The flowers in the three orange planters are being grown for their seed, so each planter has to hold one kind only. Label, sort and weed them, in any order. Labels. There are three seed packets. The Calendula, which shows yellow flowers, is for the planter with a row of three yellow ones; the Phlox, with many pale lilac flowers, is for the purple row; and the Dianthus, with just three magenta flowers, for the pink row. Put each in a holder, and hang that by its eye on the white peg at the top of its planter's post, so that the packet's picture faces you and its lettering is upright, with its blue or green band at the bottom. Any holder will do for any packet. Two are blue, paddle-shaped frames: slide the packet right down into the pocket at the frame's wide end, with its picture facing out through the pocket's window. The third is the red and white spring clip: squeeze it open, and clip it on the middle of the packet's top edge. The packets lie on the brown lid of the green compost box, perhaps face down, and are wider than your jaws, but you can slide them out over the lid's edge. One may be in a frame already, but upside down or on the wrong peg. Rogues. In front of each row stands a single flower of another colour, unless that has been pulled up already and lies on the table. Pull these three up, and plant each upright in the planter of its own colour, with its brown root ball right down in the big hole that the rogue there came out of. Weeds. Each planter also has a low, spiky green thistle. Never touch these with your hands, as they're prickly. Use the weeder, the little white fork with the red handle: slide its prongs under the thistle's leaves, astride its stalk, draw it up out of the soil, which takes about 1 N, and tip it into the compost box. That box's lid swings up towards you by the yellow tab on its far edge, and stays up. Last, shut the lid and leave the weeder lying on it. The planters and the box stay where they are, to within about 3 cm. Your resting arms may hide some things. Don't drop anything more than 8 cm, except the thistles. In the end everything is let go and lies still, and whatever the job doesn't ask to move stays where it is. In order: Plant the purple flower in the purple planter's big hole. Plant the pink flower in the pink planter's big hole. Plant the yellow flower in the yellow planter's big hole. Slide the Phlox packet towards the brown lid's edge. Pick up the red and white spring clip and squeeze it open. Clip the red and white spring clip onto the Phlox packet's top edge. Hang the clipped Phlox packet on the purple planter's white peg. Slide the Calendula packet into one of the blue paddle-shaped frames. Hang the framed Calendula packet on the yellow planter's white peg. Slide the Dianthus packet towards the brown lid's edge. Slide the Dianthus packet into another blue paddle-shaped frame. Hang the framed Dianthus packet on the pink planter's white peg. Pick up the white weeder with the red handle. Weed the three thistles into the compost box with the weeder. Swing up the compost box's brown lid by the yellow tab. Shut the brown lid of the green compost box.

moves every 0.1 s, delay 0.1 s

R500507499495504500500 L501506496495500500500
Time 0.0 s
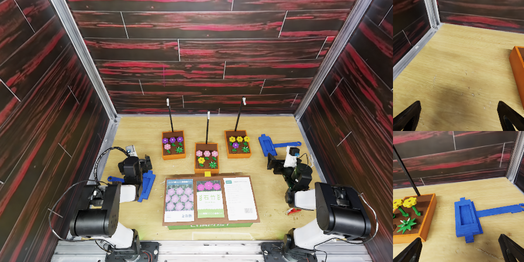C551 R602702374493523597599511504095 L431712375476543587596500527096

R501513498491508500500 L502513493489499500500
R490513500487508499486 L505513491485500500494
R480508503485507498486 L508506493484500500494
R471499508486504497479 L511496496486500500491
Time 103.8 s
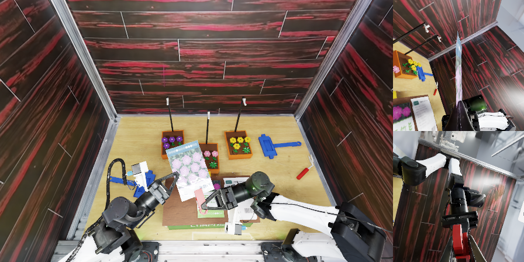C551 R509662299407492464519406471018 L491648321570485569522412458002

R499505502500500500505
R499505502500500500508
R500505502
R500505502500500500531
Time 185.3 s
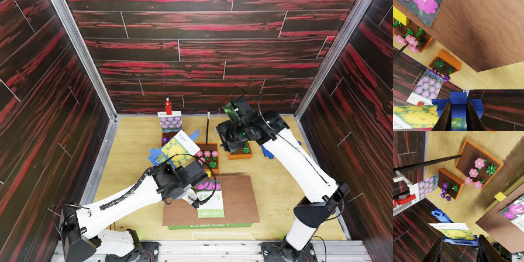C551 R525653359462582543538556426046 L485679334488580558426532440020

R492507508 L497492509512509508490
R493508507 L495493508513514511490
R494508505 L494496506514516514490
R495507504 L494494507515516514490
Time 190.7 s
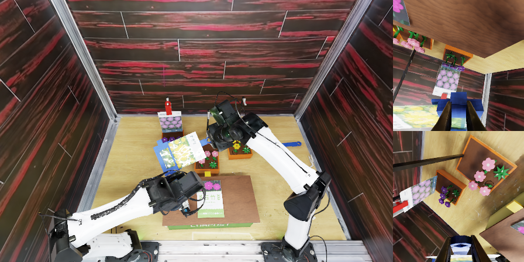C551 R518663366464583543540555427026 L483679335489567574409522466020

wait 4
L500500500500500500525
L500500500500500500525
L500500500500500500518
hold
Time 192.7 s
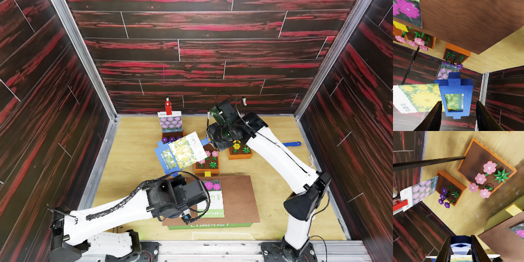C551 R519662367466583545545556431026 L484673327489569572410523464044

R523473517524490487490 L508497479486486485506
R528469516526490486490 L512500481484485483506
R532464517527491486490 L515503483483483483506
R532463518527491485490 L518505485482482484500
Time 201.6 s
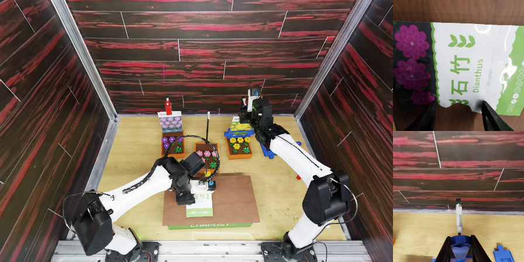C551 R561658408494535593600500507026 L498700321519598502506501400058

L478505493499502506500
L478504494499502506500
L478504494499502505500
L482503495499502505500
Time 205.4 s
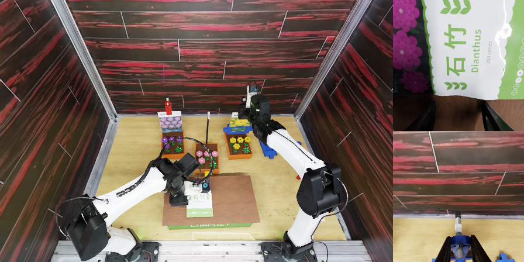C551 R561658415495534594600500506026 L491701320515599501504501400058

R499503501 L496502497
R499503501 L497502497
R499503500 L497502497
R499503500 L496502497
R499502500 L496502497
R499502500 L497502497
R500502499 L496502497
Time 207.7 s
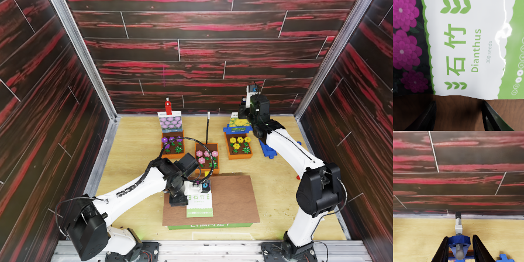C551 R561659415495535594600500506038 L491701320514599501504501400058

L509479496497499502500
R500497494 L509469496498498500500
R502495489501501501500 L512463498499496498500
R503494481 L527467504503495494500
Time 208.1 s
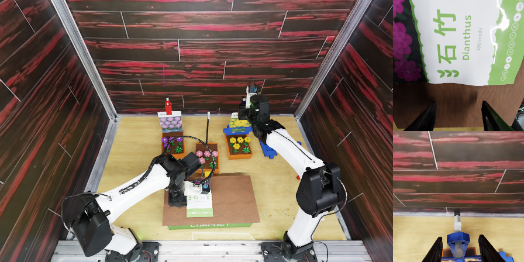C551 R561661414496537593600499505046 L489695318505600497504497400058

R504487475 L541474509505494490500
R503480472503500502500 L550480514508494488500
R501481470503497503500 L557485515507495487500
R501488469502495503500 L563487516507496485500
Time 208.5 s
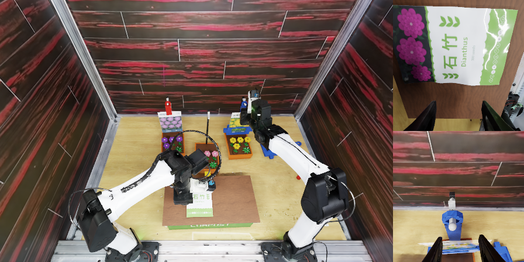C551 R563661408497538592600498504046 L495691318505600499506498400058

R502497468500493503500 L568490516507498484500
R499497476500493503500 L559490514506498485500
R506500478502493503500 L558495511505500486500
R513504478503493503500 L559501508503501488500
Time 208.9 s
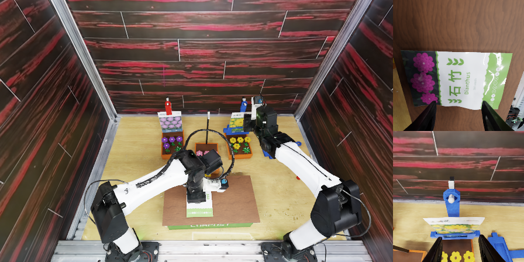C551 R564662399493540591600499508046 L507692320508600501506501400058

R517505480503494502500 L557503506503502489500
R519504485505495502500 L547503505503501489500
R518504488507494502500 L536499506503500489500
R518508488507494501500 L530496506503499488500
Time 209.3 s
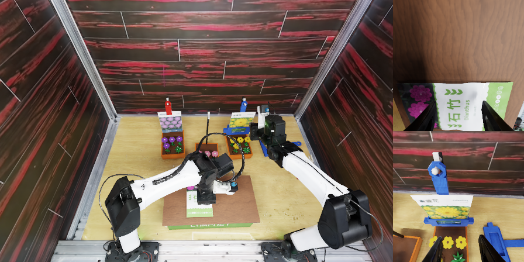C551 R572671392491543590599499511046 L515697320508600500503500400058

R520511489506495501500 L527496505503499489500
R518509490507495500500 L526496504503499490500
R518510491508495500500 L524495503502499490500
R519511491508495499500 L524495503502499490500
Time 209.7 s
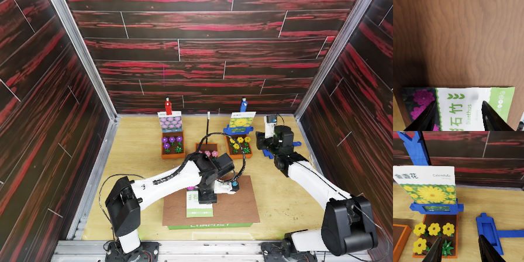C551 R580680388491545589599498511046 L516697321509600501503501400058

R520512492508495499500 L523495503502499491500
R520512492508495498500 L523495503502499491500
R510500496509495499500 L521495502501500492500
R509500498509495499500 L517495502501500493500
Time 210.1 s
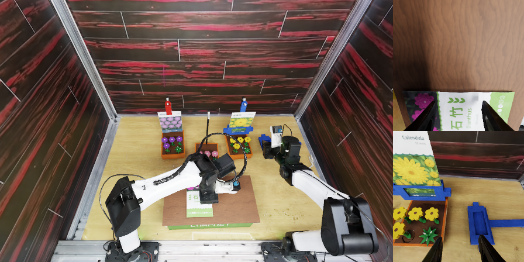C551 R589691384492546588599496511046 L518697321512599503503502400058

R511504498508495499500 L512495502500500494500
R519515495506496498500 L508494502501500496500
R514513497505497498500 L505495501
R511517498504497499500 L502496501
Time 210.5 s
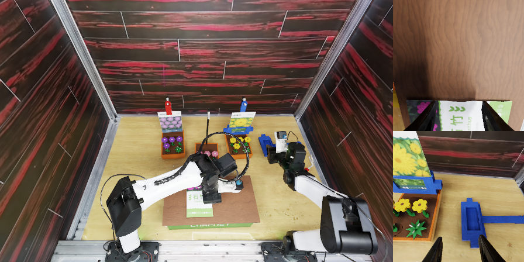C551 R596698381493545589599494511046 L522696322517598503504503400058

R512518499504497499500
R518525497503498499500
R513518499503498499500 L498501500
R508516501502499500500 L498501500
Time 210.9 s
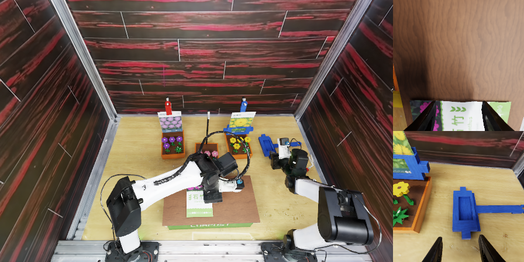C551 R601706379494547588599493510046 L523696322518598504504503400058

R504513503502499501500 L498501500
R505517502500500501500 L498501500
R506519500499500502500 L498501499
R504514501500500502500 L498501499
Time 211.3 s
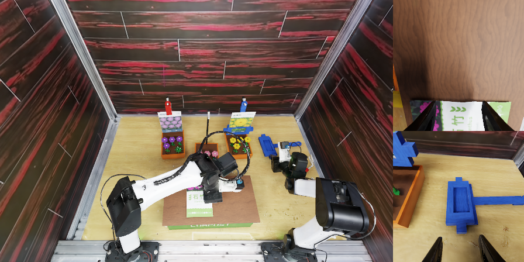C551 R604714379496549587599494508046 L523696322518598504504503400058

R502508501 L498501500
R500505503502499501500 L498501500
R499504504 L498501499
R499505504501499501500
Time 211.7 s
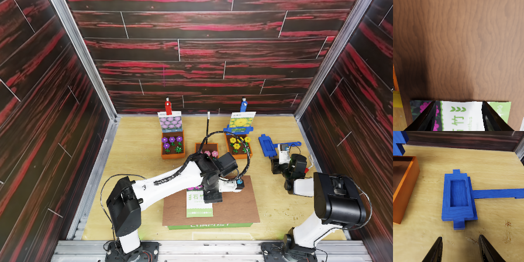C551 R605718379497551586600494507046 L523696322518598504504503400058

R499505505
R499504506
R500503507502499501500
R500499507503499501500
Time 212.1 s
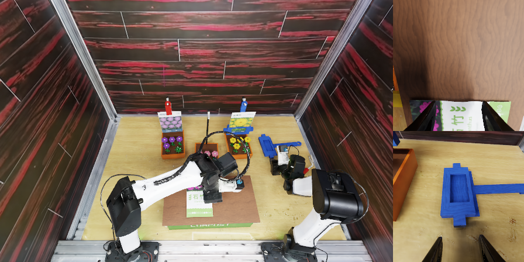C551 R605722378496554584600495508046 L522696322518598503504503400058

R500495507504499501500
R500492508504499501500
R500492507504499501500
R500493507504499501500
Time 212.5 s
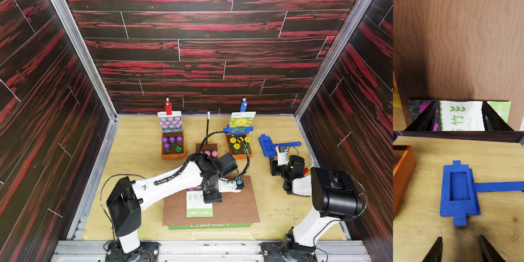C551 R605723379496554584600495508046 L522696322518598503504503400058

R499493506504499501500
R499494505503499501500
R499495504
R499497502
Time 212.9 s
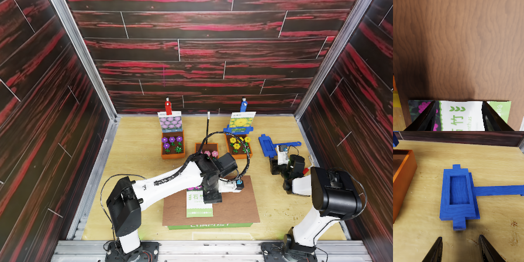C551 R605722380496552585600495508046 L522696321517598503504503400058

hold
hold
hold
hold
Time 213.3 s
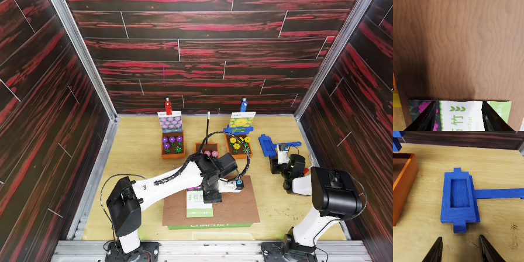C551 R605721380495551586600495509046 L522696322517598503504503400058

R500509505 L500506501499500502500
R500516511 L501513501497500503500
R499522516500500501500 L501517500497500505500
R499520519 L501520501496500506500
R499510515503499500500 L500516501497500504500
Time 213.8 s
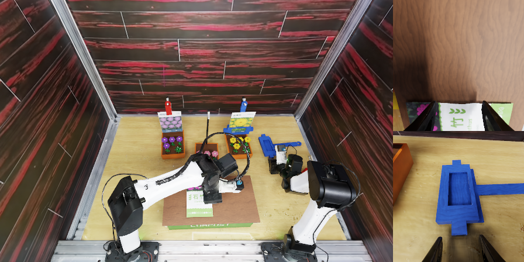C551 R605729384495553584600496508046 L522699322514599502504501400058

R499501511504499499500 L499510501498500503500
R498499503 L498505501
R498500501 L496505501
R498500501 L494505501
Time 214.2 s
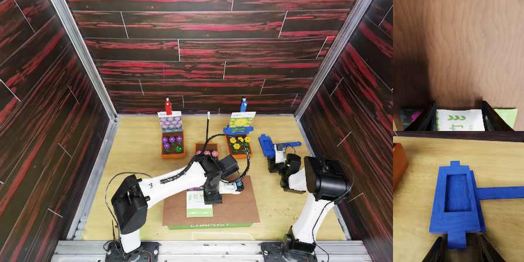C551 R606729386495551586600496508046 L522700321513599501504500400058

R498501500 L492504501
R498501500 L493501501
L491501501
R498501500 L490501501
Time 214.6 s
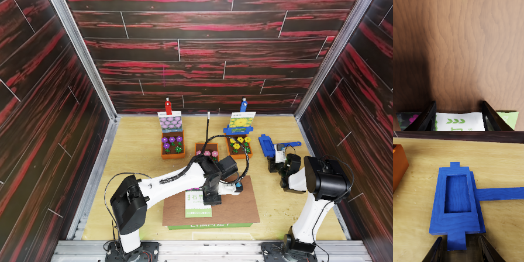C551 R606729386495550586600496508046 L521701321513599501503500400058

L488501502
L486501502
L486502502
L484501502
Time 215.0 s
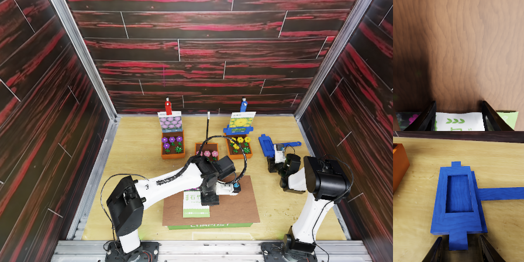C551 R605729386494550586600496509046 L518701321513599501503500400058

L484501502
L482502502
L482501502
L481501502
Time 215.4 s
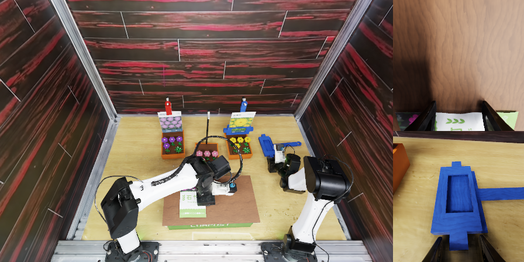C551 R605729386494550586600496509046 L515701321513599501503500400058

L482501502
L482502502
L482501502
L481502502
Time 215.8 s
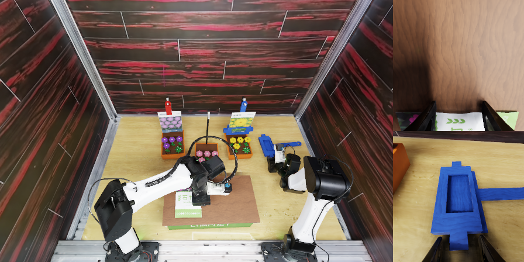C551 R605729386494550586599496509046 L511701321514599501503500400058

L481502502
L481502501
L481502501
L481502500
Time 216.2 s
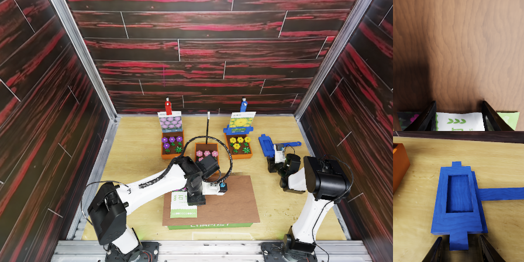C551 R605729386494550586599496509046 L507701321514599501503501400058

L481502500
L481502500
L481502500
L480502500
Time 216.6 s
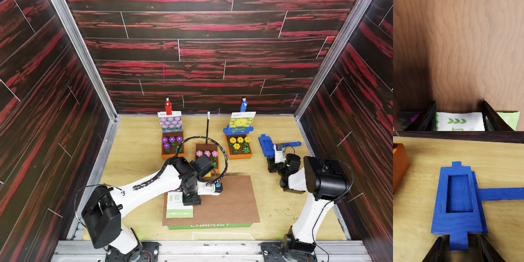C551 R605729386494550586599496509046 L502701321514599501503501400058

L480502500
L480502499
L480502499
L481502499
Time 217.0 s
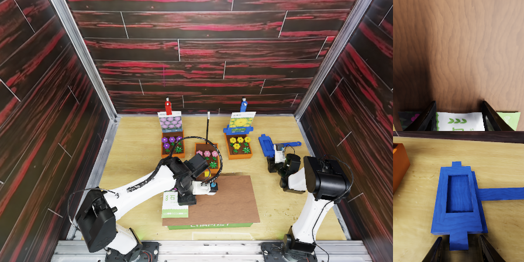C551 R605729386494550586599496509046 L498701321514599502504501400058

L482502499
L485502499
L485502499
L485502499
